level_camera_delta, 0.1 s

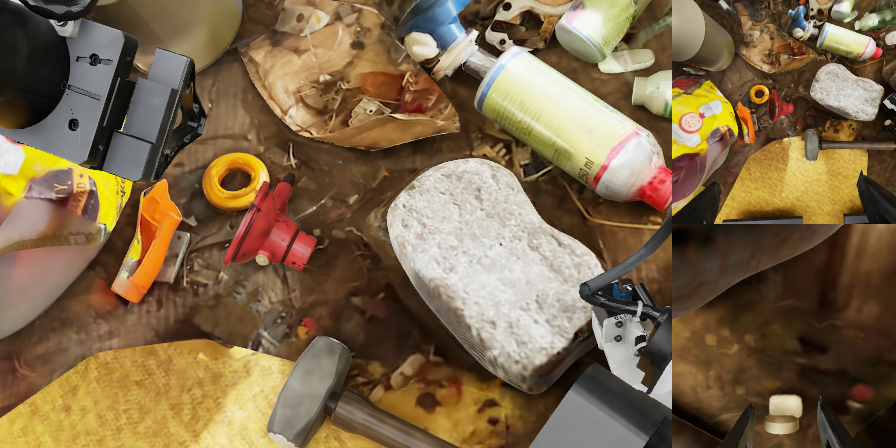R 158 760 204, -4 99 15, 97 0 25, 42. L -167 424 319, 22 87 43, 90 -2 -43, 92. Camera 781, -9 87 48, 99 10 0

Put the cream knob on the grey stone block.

R500507496497500500501 L500500500
